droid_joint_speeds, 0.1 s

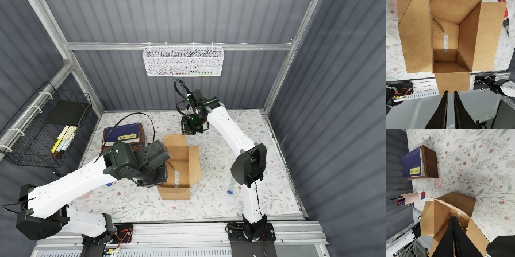R joints 30 118 124 -73 -22 28, 380 -16 227, 13 51 -85, 14 -86 -49, 0. L joints -64 80 89 -81 -4 -66, 141 63 249, 20 -25 -95, 4 -96 27, 9. Camera -128 -49 877, 64 -1 -77, -2 -100 0

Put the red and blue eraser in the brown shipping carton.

[-0.53, -0.50, -0.78, 0.27, -0.16, -1.17, 1.00, 0.92, -0.18, -0.08, -0.32, 0.13, 0.95, 0.79]
